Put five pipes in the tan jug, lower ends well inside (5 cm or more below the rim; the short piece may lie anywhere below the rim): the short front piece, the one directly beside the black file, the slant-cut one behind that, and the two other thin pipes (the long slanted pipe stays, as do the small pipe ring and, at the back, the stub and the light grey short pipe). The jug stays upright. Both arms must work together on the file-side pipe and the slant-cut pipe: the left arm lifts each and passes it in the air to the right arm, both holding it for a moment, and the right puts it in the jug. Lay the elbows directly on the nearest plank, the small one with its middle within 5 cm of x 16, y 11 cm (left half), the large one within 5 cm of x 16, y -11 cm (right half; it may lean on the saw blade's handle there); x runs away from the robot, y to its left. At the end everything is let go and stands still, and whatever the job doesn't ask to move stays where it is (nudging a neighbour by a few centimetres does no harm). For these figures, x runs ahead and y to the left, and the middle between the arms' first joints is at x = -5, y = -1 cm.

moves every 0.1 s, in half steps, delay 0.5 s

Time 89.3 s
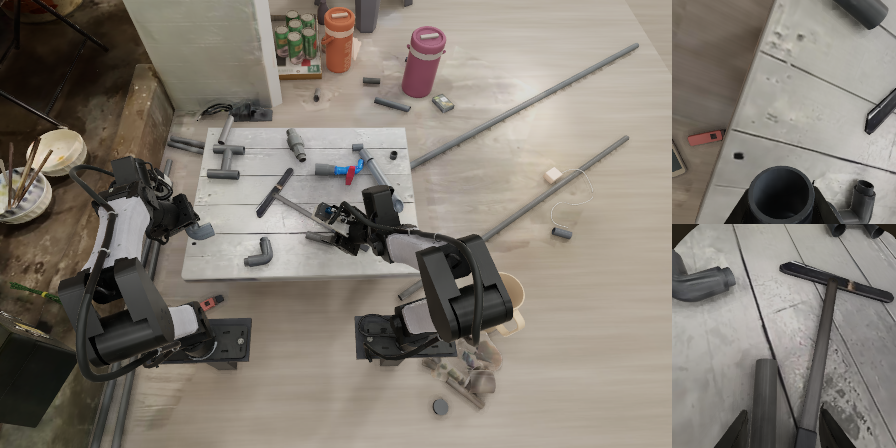C562 R501713358429561536533482593045 L422703358518591537588468535033

R500500494
hold
hold
R498496500
R498496500
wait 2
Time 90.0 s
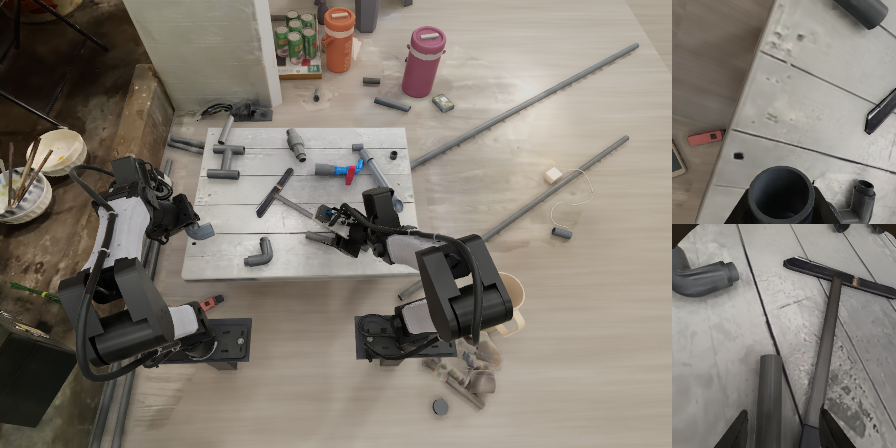C562 R501715357430562535532483593045 L422703358518591537588468535033

hold
hold
hold
R500504500
R500510498496500500500
R502522496492500497500
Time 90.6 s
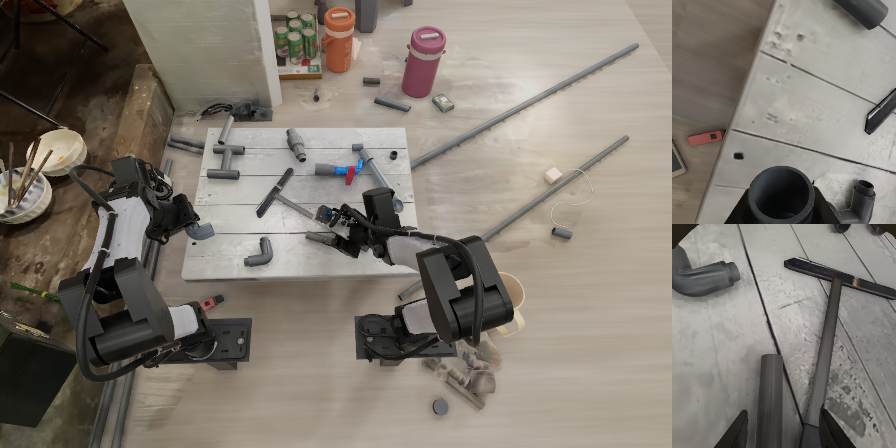C562 R501714357429561536532482593045 L422703358518591537588468535033

R502536494488500495500
R503544492484500495500
R505548490484500495500
R505542492486500495500
R505538492486500495500
R502528494490500495500
R502520496494500498500
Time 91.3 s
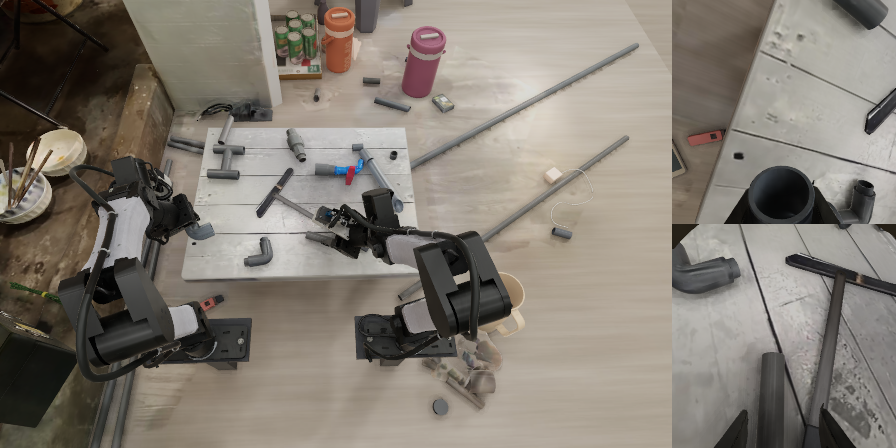C562 R501718357430563534532485594045 L422703358518591537588468535033

R502516498494500498492
R504516498494500498492
R504514498494500496495
R506514500496502496500
R506514500496502496500
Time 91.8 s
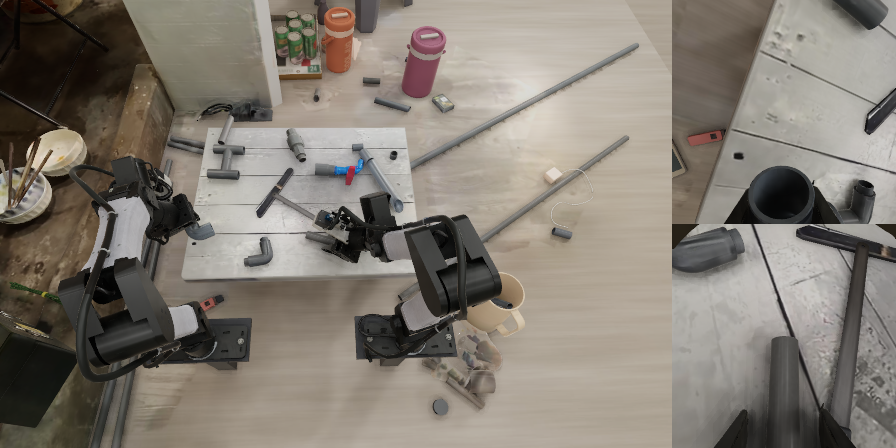C562 R501722356431566530531490595045 L422703358518591537588468535033

R506514500496502496500
R506514500496502496489
R508514501497502494489
R508512503498504494494
R509510507499504492500
R509510507499506492500
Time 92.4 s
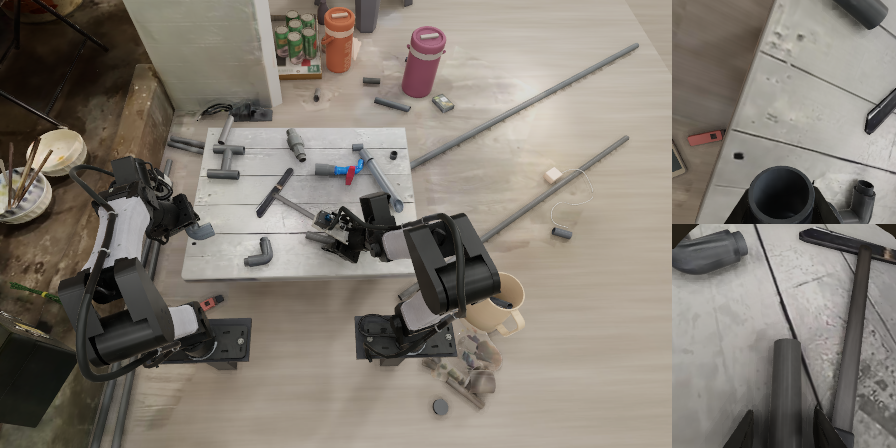C562 R501722355430565529530490595037 L422703358518591537588468535033

R509508507500504494500
R510508505500504494483
R510510503500504494483
R510508505500504494488
R510508503500504494489
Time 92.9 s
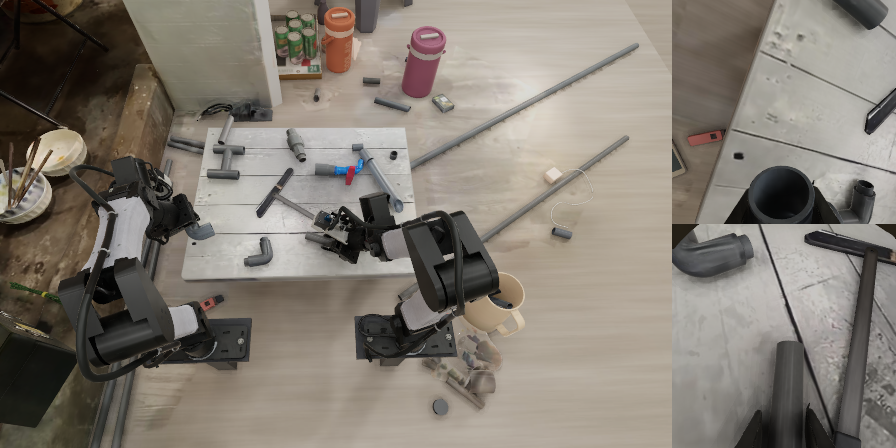C562 R500723355428565527529492595026 L422703358518591537588468535033

R510508503500504494489
R507502507502504494490 L508494499
R507494507504504496490 L514490497
R507474511512504499490 L535484495496500498490
R505454514518504501490 L547478492
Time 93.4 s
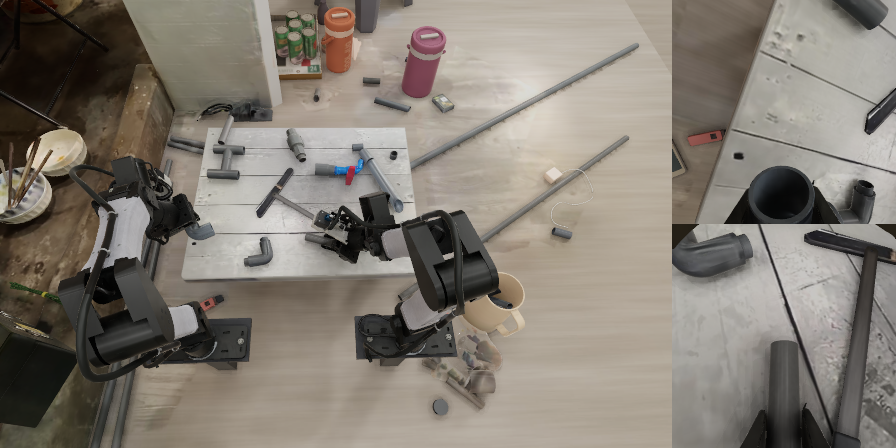C562 R500723355429565527529492595022 L422703358518591537588468535033

R501430514526502506490 L563478489498496496490
R491408513531498515490 L567480487498494496490
R491398507533498519490 L574488484494492496490
R494400500529498518490 L574498482490490495490
R509414489517504515490 L572502480490488497490
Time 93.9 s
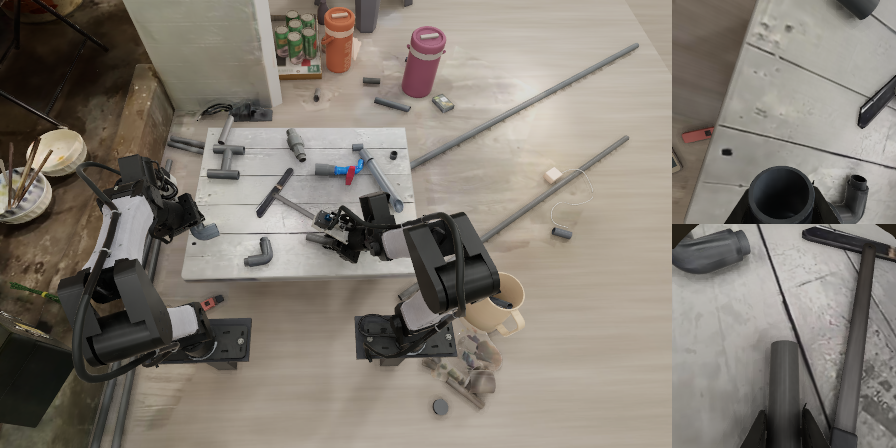C562 R502722356432567530531489594022 L428703358521592534589467533033

R522428482507512515490 L570502480492486497490
R542442477499522514490 L570500482492486497490
R556454475491530515490 L567500485494484498490
R565468469485534515490 L567502487494484498490
R565476469483536515490 L569502492494484498490
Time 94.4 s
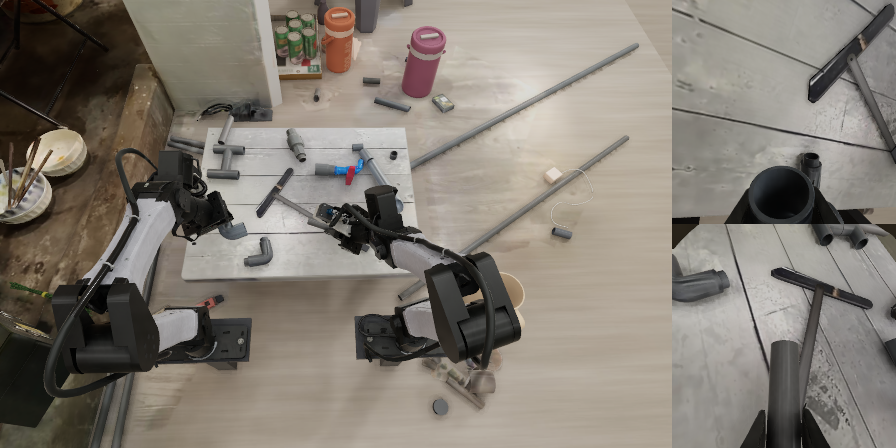C562 R503707358431558543534473590022 L446700356527591531588464530033

R563480469483536515490 L569506494494484498490
R563480471485536513490 L570504498494486498490
R562476473487536513490 L568504498494486500490
R562468477491534513490 L570506498494486500490
R561458485495534512490 L570506498496486498490
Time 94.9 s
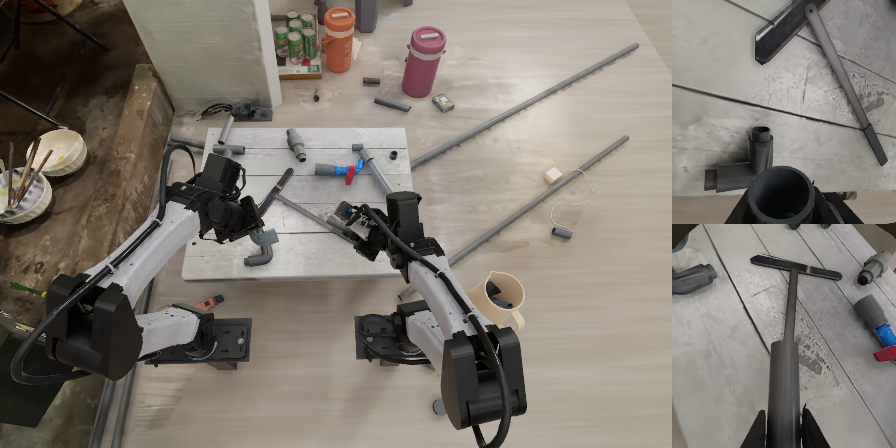C562 R515702353441562551551479584022 L463700352530591527587462531033

R557454487499530510490 L570506498496486498490
R557454487501528508490 L572508498496488498490
R557456489501526508490 L572508498496488498490
R559458491503524506490 L570512498496488498490
R561462491502524504490 L570514498496488498490
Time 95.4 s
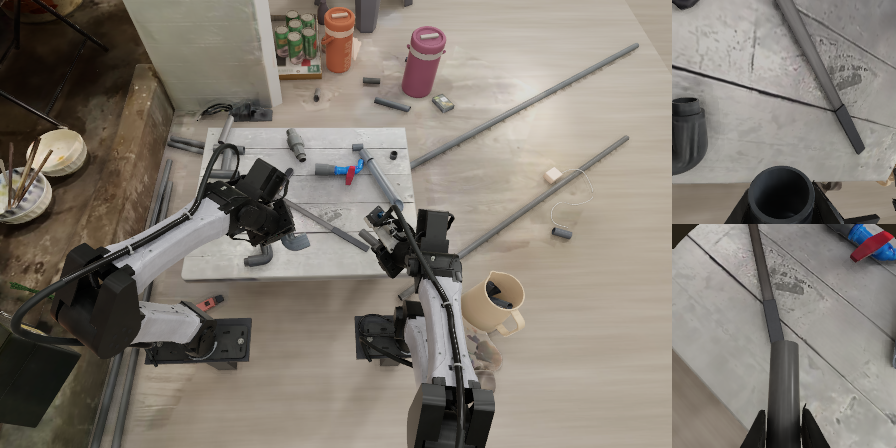C562 R533705344458573554575495566022 L481702350533592523586461534033

R563464491502524502490 L562526501496490500490
R567466493502526498490 L552538500496490502490
R573472492500528496490 L532558503493490507490
R575478488498530496490 L518570501491492513490
R575486486496530496490 L502570504493494515490
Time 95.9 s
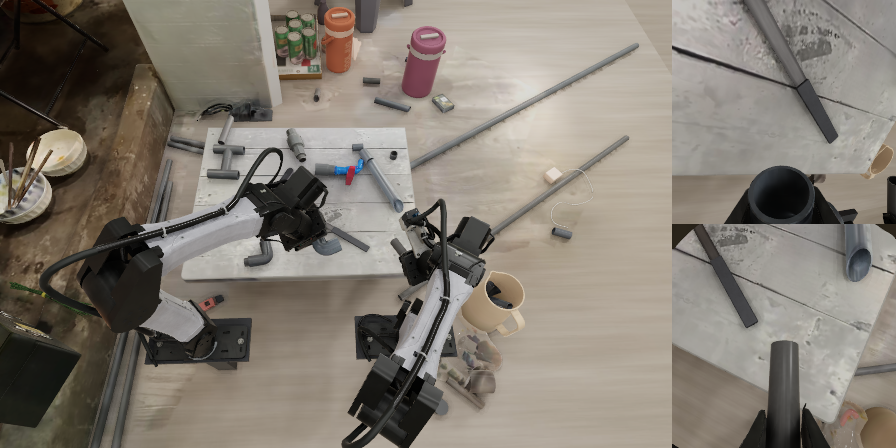C562 R550704336473582550592507538022 L500704347537591519583459536033

R576492484495530494490 L496564506495494516490
R578500484493532493490 L492548505497496514490
R580504484493534493490 L490540505497496512490
R583508487493536491490 L491524507501496508490
R584508485493538493490 L493516507502496506490
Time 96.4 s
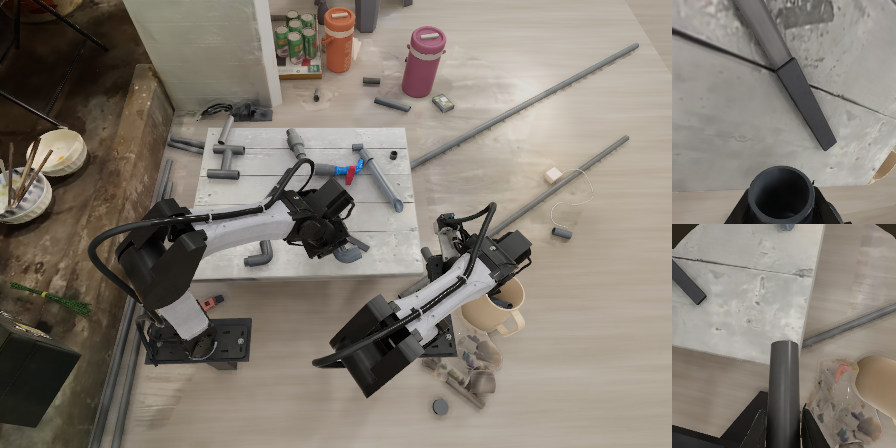C562 R565704330484588545598511514022 L509715346534593513584464541033

R584510485491540493490 L493510507503498506490
R586508485491542493490 L493510507503498506490
R586508483491544493490 L493506507503498506526
R586510481491546493490 L493506507503498506526
R584508483491544491490 L493506507504498504517
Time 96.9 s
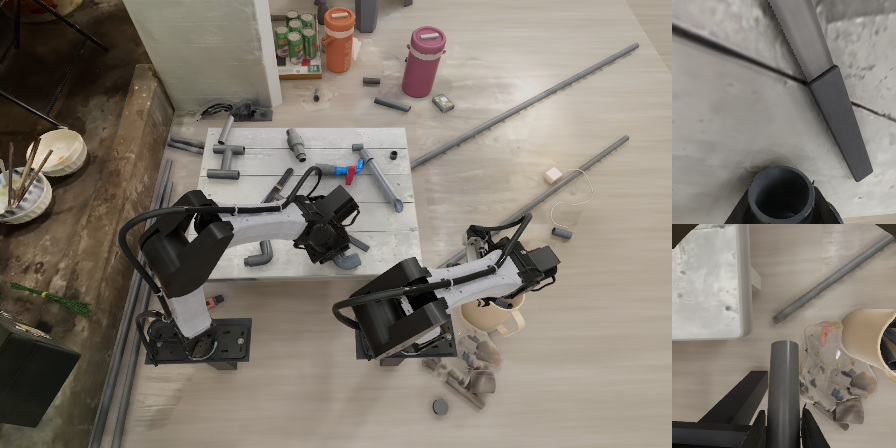C562 R577709324491594534599512494022 L508722346529595510585469543033

R575504486493540491490 L490508505503498506500
R567500491497536492490 L490508503502498506500
R559496495501530492490 L490508503502498506500
R552494500503526492490 L492508501
R548490504505522490490 L492508499
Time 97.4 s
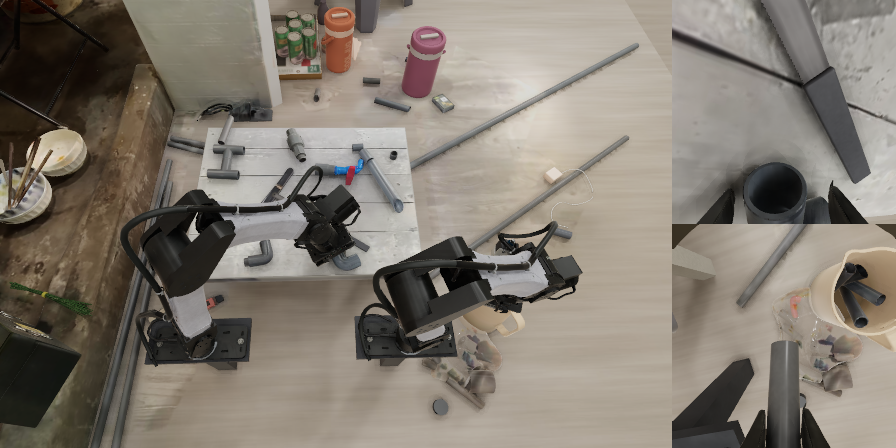C562 R592716317499598520595508470022 L509722346529595510585469543057

R544488508507520491490 L492508499
R542488507507518491490 L492508499
R537486511509516491490 L494508500
R537486511509516491490 L494508500
R537486511509516489490 L494506500
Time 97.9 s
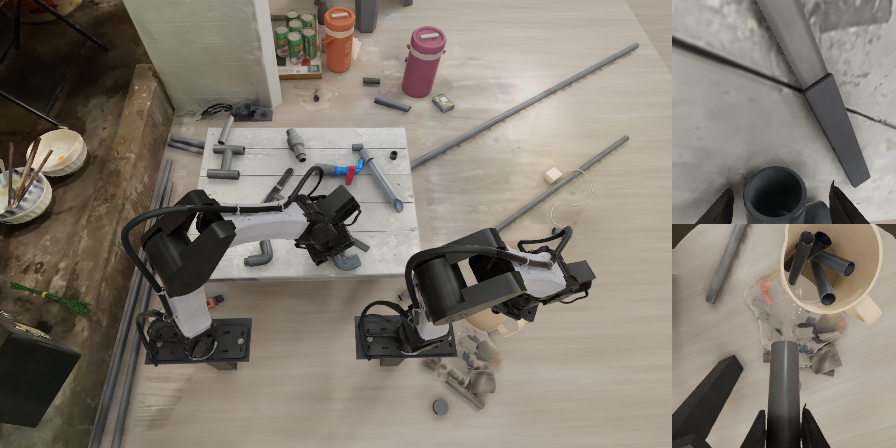C562 R600720313501600510589503455022 L508722347528595512585469543058

R537486511509516489490 L494506500
R531484513511514491490 L494506500
R529482514513512491490 L494506498
R527482516513510491490 L494506500
R527482516513508491490 L494506498
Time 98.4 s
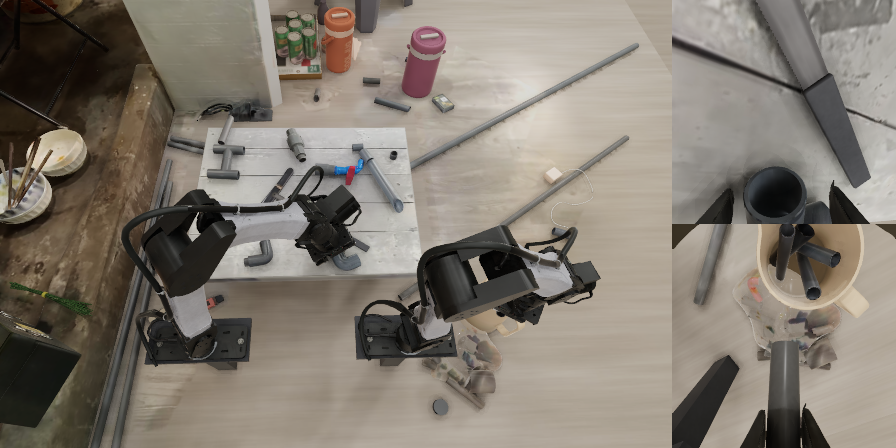C562 R603722311502600506586501450022 L508722347528595512585470543058

R525482518513508491490 L494506498
R525482518515506491490 L494506500
R519484518513506491490 L494506498
R511488515510504495490 L494506498
R505490510508502497490 L494506498
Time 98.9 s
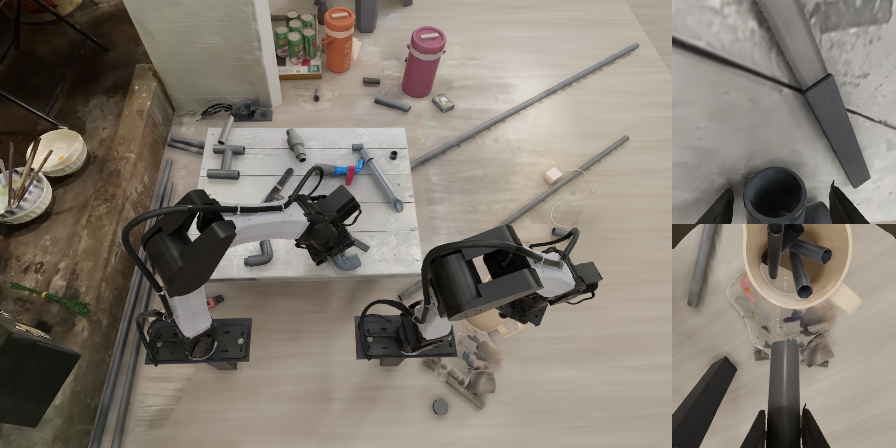C562 R605722310503600504585500447022 L508722347528595512585470543058

R503492506506500497490 L494506498
R504494504 L494506500
R502496502 L494506500
L494506498
L494506498
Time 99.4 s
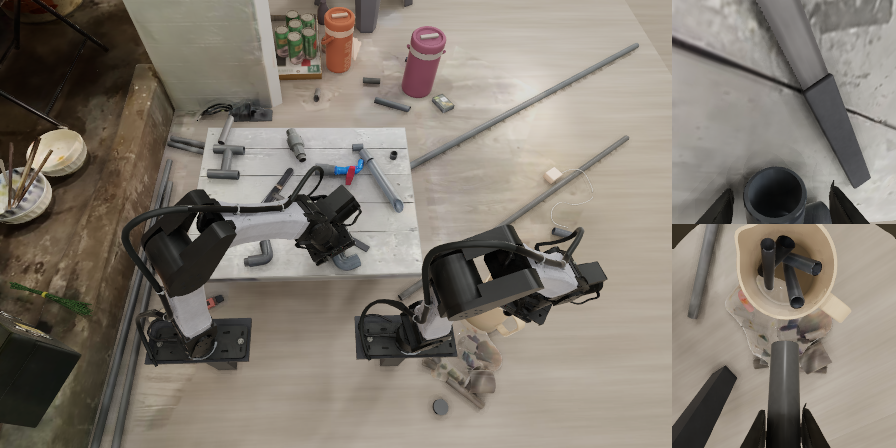C562 R607721312506599508583500444022 L508722347528595512585470543058

L494506498
R504502504494498502490 L494500500500500500500
R505504510492498501490 L496492500502498498500
R512514521484500505490 L498472500504500494500
R513530531473500508490 L498452500509500491500
R517546538465500511490 L502424502513500483500
R519554538461502509490 L508396503516500475500
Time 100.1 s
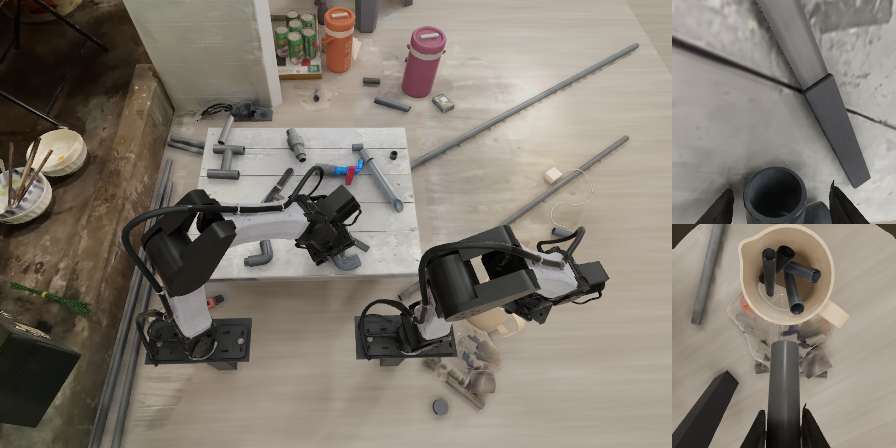C562 R608720313507599510583500444022 L508722347528595512585470543058

R517564532459504507490 L508382505518500471500
R514570523459504507490 L504386502516502471500
R511574513461504505490 L484406503512502479500
R511578507464504503490 L468422501507502487500
R510578499470502502490 L447440506504502494500
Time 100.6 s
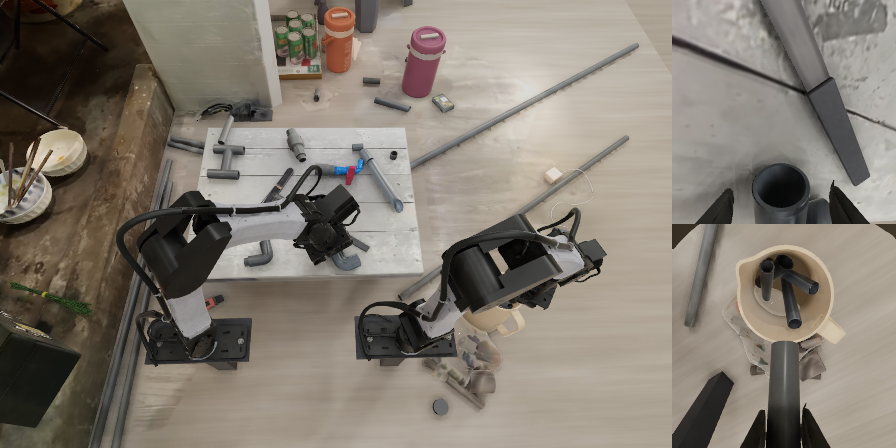C562 R613724321504600499585496447022 L507717347529594516584467542058

R510580495476502500490 L437450507502506498500
R509576491482500501490 L431456508500508500500
R507574491486498501490 L431458506500508500500
R503566492488498501490 L433458505500510500500
R501558490488498503490 L435458505500510498500
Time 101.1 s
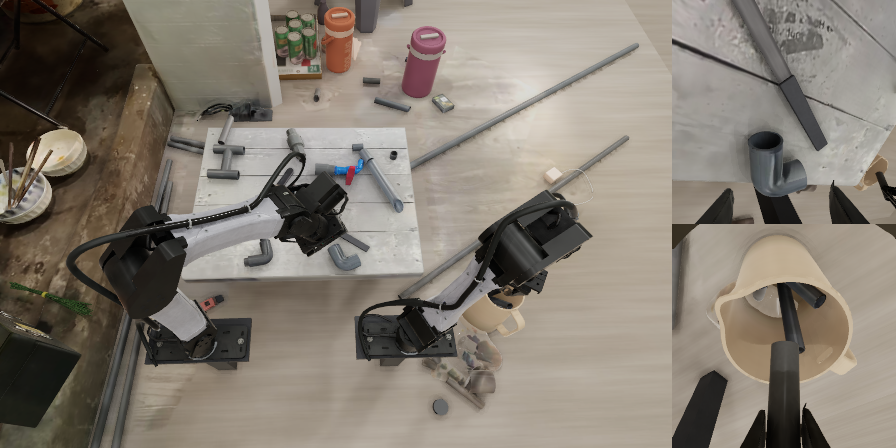C562 R616736326500598482585490447022 L503705348533592521582461542058

R497544490490498503490 L437456507502512498500
R495534490490498503490 L439456509502512498500
R493524487490498503514 L441454511504512498500
R491520487490498503507 L443452515506512498500
R491518487490498503500 L442450519508512499500
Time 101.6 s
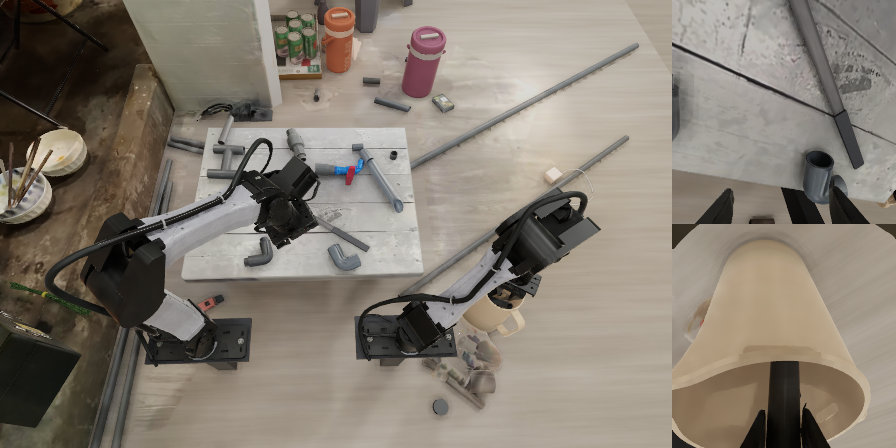C562 R619749327501597477584487447022 L484703350521596517584474547058

R491518487490498503500 L440448523510510499500
R489518487492498503500 L436450525510510501500
R489518485492498503500 L434450525510510503500
R489514487492498503500 L438452525512510503500
R491508491494498502500 L446456526512510503500
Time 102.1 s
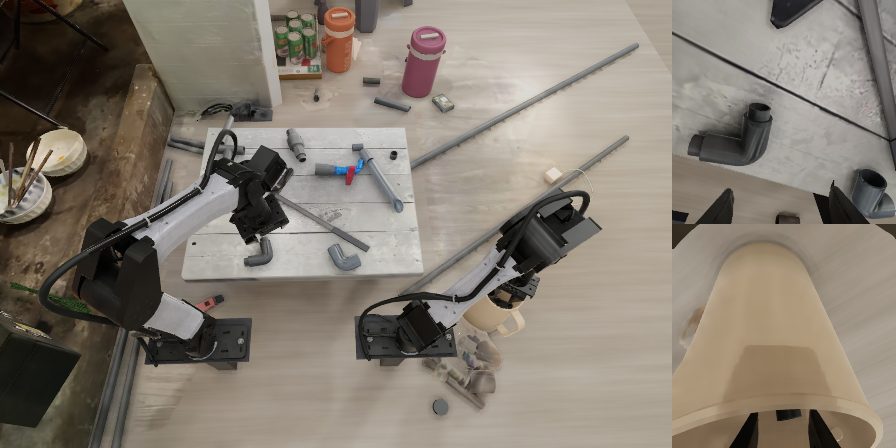C562 R620752327501597476584487447029 L465703351510599508587488549058

R492504495 L456460522512510503500
R492502497 L466464521512510501500
R492502499 L472468520512510501500
R492502499 L478470518510508499500
R492502499 L485470517510506499500
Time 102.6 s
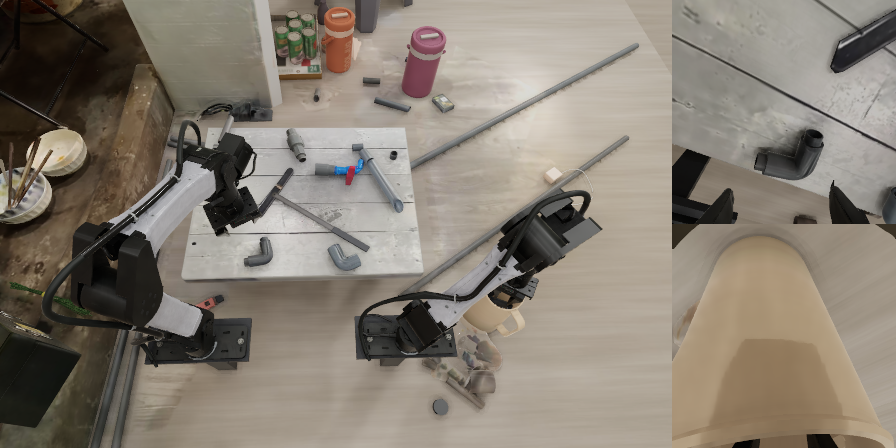C562 R620754326500596473584486448028 L449700353502600504587497549058

R494502500 L489472517510506497500
L493474515510504497500
L493474515510504497500
L493474515510504497500
L493474515510504497500
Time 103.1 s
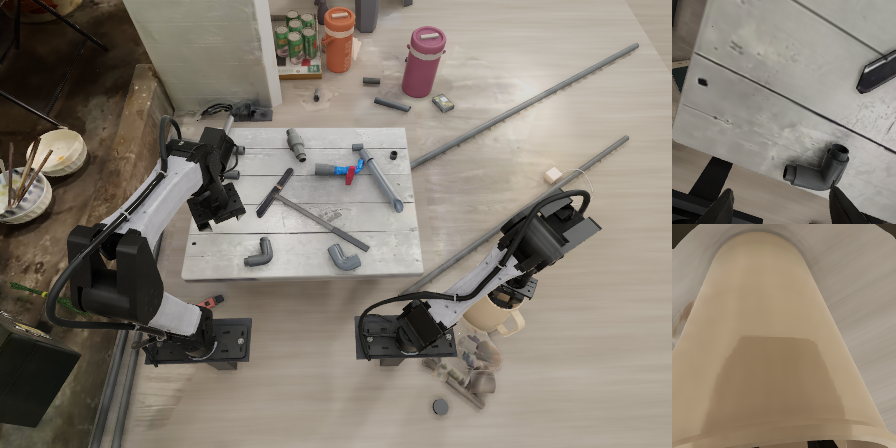C562 R619754326500596472584485448028 L442698354497600503588501547058

L497474514510504495500
L503474514510504495500
L505474514511502493500
L507474515511502493500
L507474513511502493500
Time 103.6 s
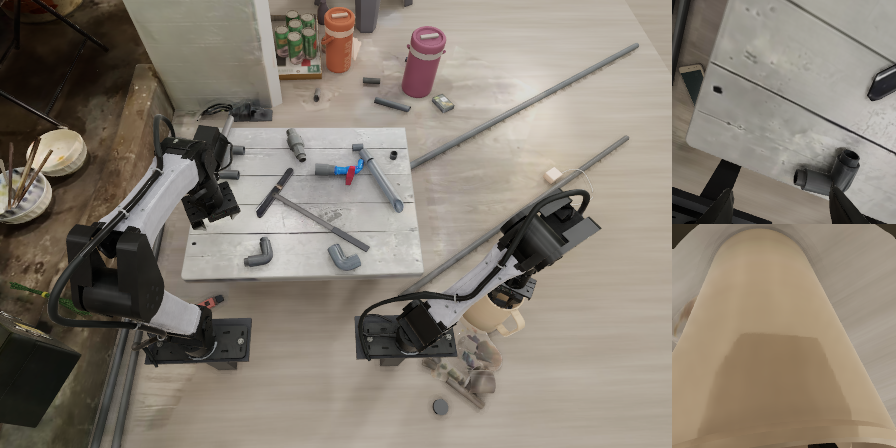C562 R619754326500596472584485449028 L439698355495600503588503546058

L509474513513502493500
L507478511511502493500
L508482505509502493500
L508484503506502495500
L506490500504500496500
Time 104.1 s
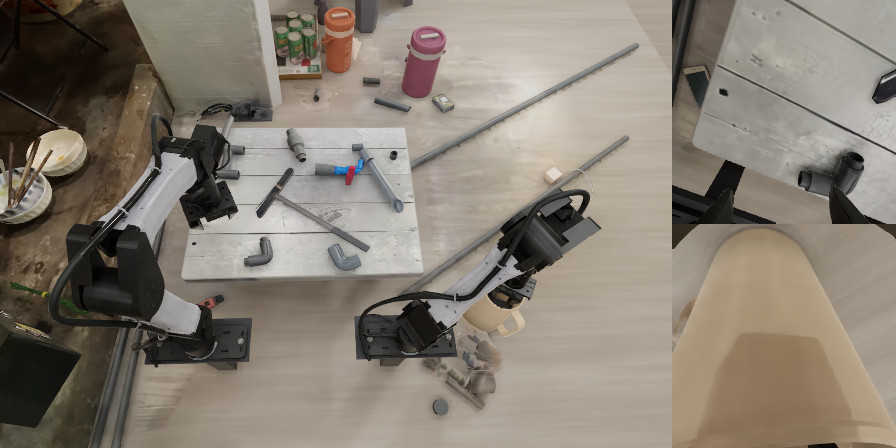C562 R619754326500596472584485449028 L438697355494600502589504546058

L504496500
hold
hold
hold
R504492502
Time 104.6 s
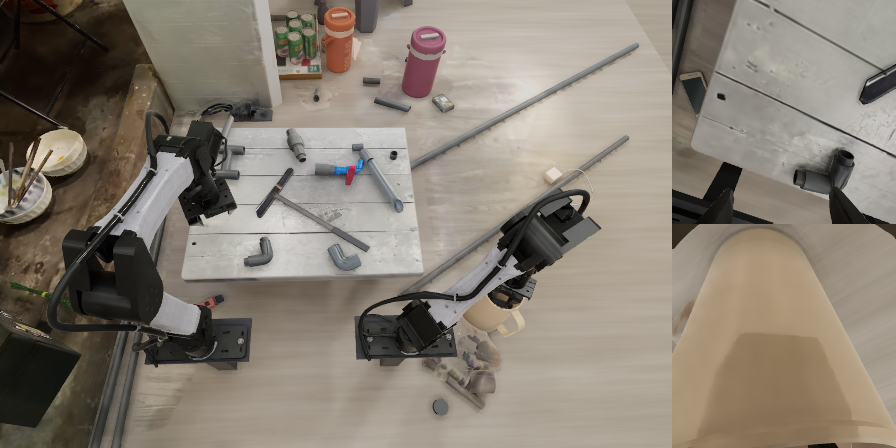C562 R619754326500596472584485449028 L439695356496600507589500545058

R506486502502500498500
R513466507505500492500
R523448512507500489500
R527424516509500487500
R527408516509500485500
R523402514509500487509
R519400510507500491509
R512408501513500491508
R510414497517500489500
R492424479525500492500
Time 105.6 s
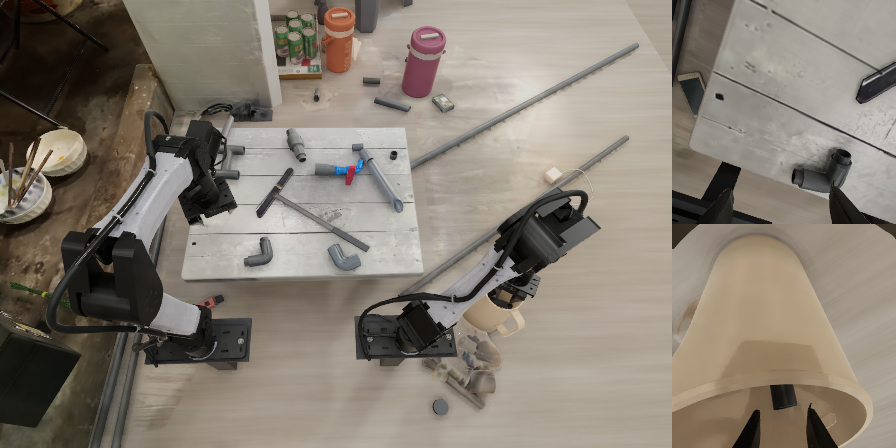C562 R620749326503597474584484448028 L439694356497600507589500545058

R469438457528498498500
R462452447530498500500
R465460457530496500500
R474466470528494498500
R487476487520494500500
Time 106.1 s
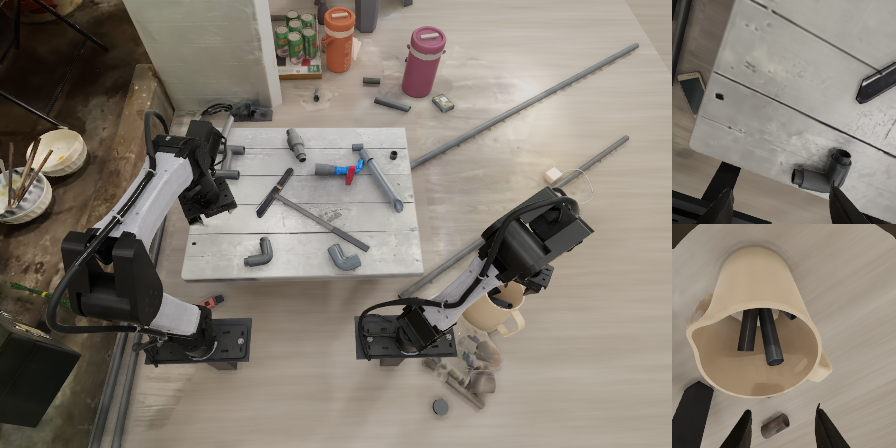C562 R621733327508598479583482447040 L439694356497600507589500546058

R491478489518494497500
R491480487516494497500
R489478483516496497500
R493478485514496497500
R493480487514496497500
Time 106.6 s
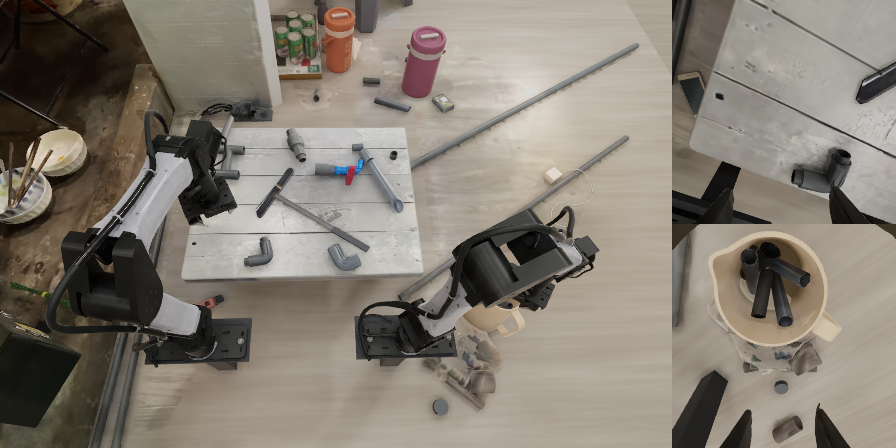C562 R613726318506600494582492443040 L439694356497600507589500546058

R493484489510496497500
R493484489510496499500
R491484489510496499500
R491484487510498499500
R495484492508498497500
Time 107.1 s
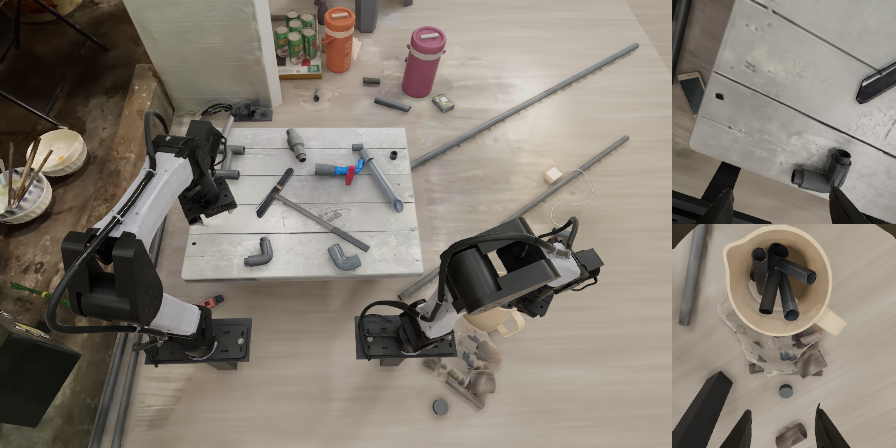C562 R610724315506600503582496443040 L439694356497600507589500546058

R497486494506498498500
R496490496
R498490496
R498490496
R498490496
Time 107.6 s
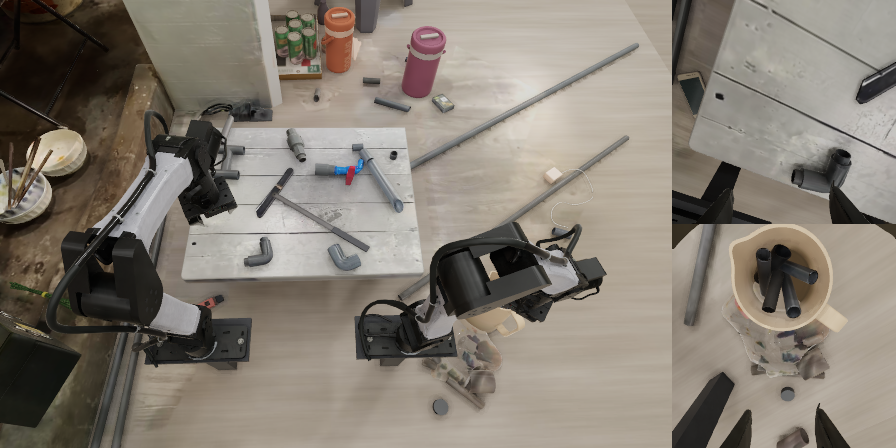C562 R609722314507599507583498444040 L439694356497600507589500546058

R500492496
R500494498
hold
hold
hold
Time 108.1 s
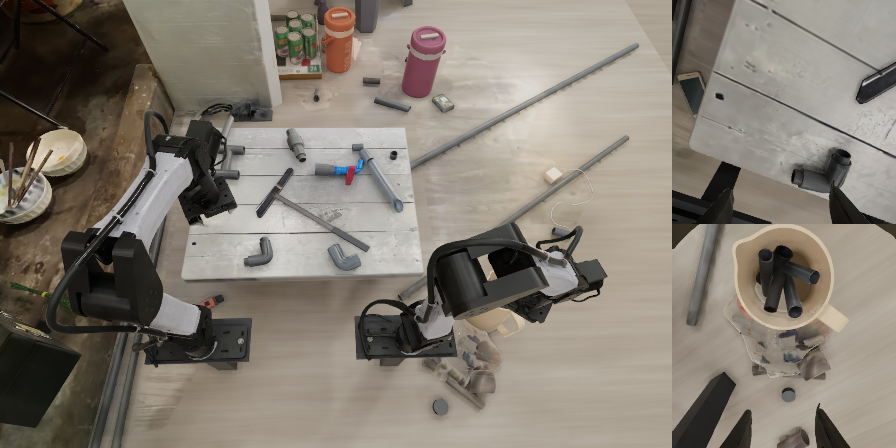C562 R609722313507599509583499444040 L439694356497600507589500546058

hold
hold
hold
hold
hold
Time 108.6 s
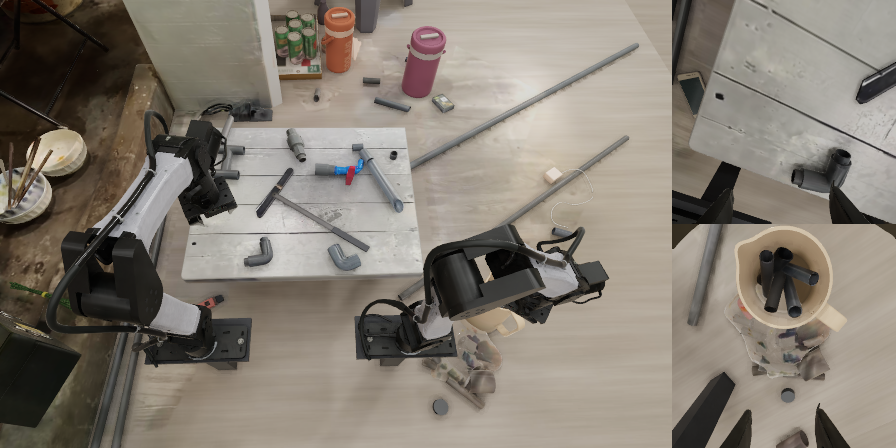C562 R609721313507599510583499445040 L439694356497600507589500546058

hold
hold
hold
hold
hold
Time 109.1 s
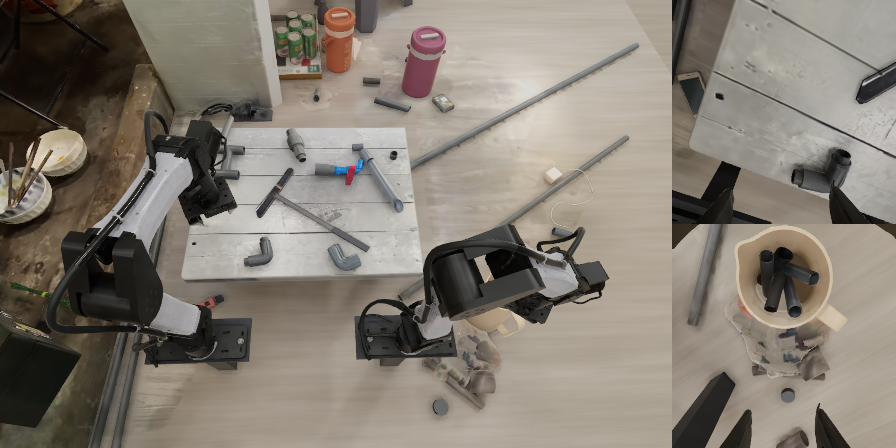C562 R609721313507599510583499445040 L439694356497600507589500546058

hold
hold
hold
hold
hold
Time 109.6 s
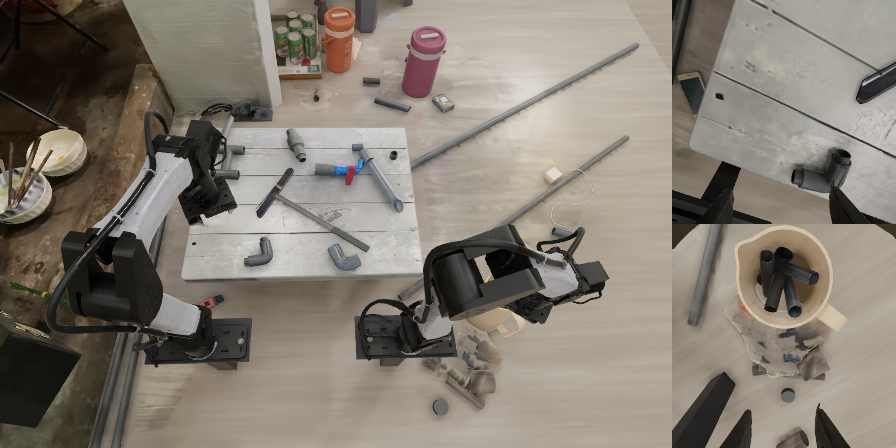C562 R609721313507599510583499445040 L439694356497600507589500546058

done
